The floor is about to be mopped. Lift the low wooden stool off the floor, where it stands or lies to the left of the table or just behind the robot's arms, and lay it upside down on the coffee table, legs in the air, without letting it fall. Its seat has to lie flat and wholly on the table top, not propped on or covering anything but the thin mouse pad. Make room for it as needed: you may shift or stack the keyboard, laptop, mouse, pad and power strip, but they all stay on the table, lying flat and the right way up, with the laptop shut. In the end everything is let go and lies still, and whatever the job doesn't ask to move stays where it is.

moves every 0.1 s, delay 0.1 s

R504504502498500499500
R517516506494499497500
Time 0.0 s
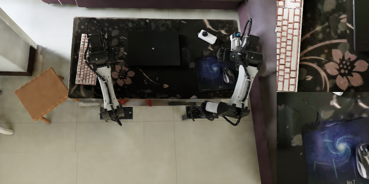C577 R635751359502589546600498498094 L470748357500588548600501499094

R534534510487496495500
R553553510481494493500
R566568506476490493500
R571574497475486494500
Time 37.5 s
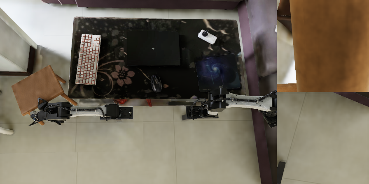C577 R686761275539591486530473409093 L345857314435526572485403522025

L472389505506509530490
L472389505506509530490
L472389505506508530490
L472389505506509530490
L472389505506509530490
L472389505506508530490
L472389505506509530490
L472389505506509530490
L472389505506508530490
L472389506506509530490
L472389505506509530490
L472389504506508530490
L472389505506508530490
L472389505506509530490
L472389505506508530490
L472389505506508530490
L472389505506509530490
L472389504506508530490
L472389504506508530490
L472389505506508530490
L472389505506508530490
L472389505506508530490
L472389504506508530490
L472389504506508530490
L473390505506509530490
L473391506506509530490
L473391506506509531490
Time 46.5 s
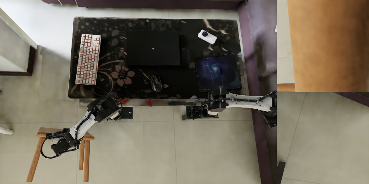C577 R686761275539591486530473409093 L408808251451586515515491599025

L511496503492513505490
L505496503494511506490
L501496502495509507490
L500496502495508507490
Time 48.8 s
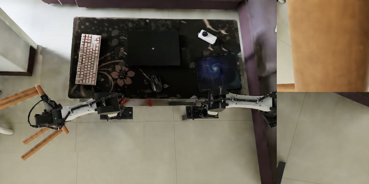C577 R686761275539591486530473409094 L391785295452574546584524549025

L489426571507541538490
L499415586507546544490
L515400605510555551490
L511410587511547547490
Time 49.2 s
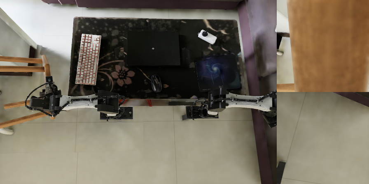C577 R686761275539591486530473409094 L392773318460565565591539516025

L531396603517556552490
L522413573519544544490
L539404579522549548490
L527418557521538542490
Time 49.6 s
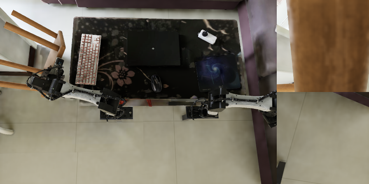C577 R686761275539591486530473409094 L401759341476556579582556486025

L547405567525545547490
L537416553525539541490
L560404562530547546490
L547415548529540540490
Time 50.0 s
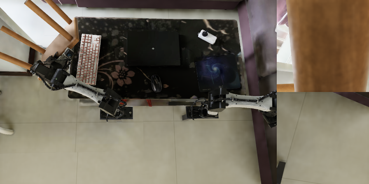C577 R686761275539591486530473409094 L413747357492547588563571467025

L566408550533546543490
L581402548538551544490
L565413537535543539490
L574411531539546538490
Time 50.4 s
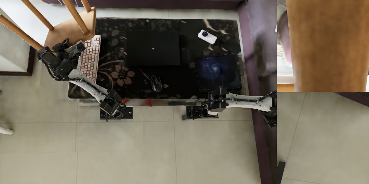C577 R686761275539591486530473409094 L430736370511539591538583460025

L575414523540545536490
L573420517540542534490
L563428511538537531490
L549438506535531526490
